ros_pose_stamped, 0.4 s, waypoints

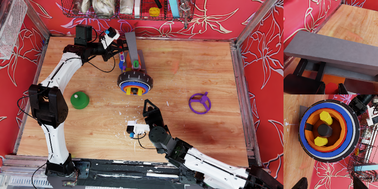R 262 -52 182, 91 32 -24, 18 22 96, 61. L 551 101 174, 41 -78 -47, -89 -46 0, 16. Camera 24 -38 890, 38 2 -93, 5 -100 -1
right_pose: {position: {x: 0.2624, y: -0.0517, z: 0.1822}, orientation: {x: 0.405, y: 0.676, z: 0.474, w: 0.392}}
right_gripper: {position: 0.0607}
left_pose: {position: {x: 0.5513, y: 0.1009, z: 0.1740}, orientation: {x: 0.733, y: -0.445, z: 0.440, w: 0.266}}
left_gripper: {position: 0.0157}

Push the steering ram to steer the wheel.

right_pose: {position: {x: 0.2624, y: -0.0519, z: 0.1820}, orientation: {x: 0.406, y: 0.676, z: 0.474, w: 0.392}}
right_gripper: {position: 0.0606}
left_pose: {position: {x: 0.5393, y: 0.0976, z: 0.1743}, orientation: {x: 0.743, y: -0.444, z: 0.431, w: 0.254}}
left_gripper: {position: 0.0000}
